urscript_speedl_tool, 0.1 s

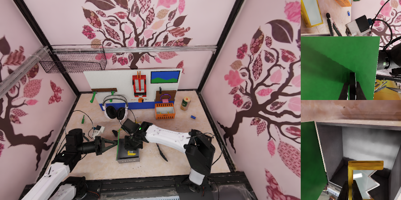R -118 716 251, -43 90 -6, 90 43 9, 5. L -194 646 252, 93 23 27, 24 -97 2, 8. Camera 817, 1 75 66, 100 -1 0

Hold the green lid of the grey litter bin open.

speedl(in_tool([-0.033, 0.051, 0.106, -0.21, -0.14, 0.06]), a=5) # right
rq_move(255) # right
speedl(in_tool([0.005, 0.001, 0.002, 0.03, 0.01, 0.01]), a=5) # left
rq_move(255) # left
